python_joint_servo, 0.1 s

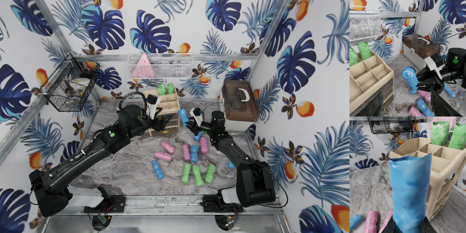R joints 9 80 48 16 -52 -12, 365 -117 240, 47 87 -18, 88 -48 -2, 26. L joints -47 78 79 -15 -1 -8, 310 -15 378, 68 -68 -26, -68 -72 13, 67. Camera -116 -58 886, 62 0 -78, 0 -100 0
right.servo_j([0.152, 1.404, 0.842, 0.272, -0.901, -0.217])
right.gripper.move(0.026)
left.servo_j([-0.812, 1.356, 1.376, -0.259, -0.020, -0.146])
left.gripper.move(0.067)

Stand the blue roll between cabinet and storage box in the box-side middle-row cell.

right.servo_j([0.189, 1.359, 0.804, 0.491, -0.891, -0.059])
right.gripper.move(0.000)
left.servo_j([-0.855, 1.361, 1.341, -0.210, -0.091, -0.187])
left.gripper.move(0.068)
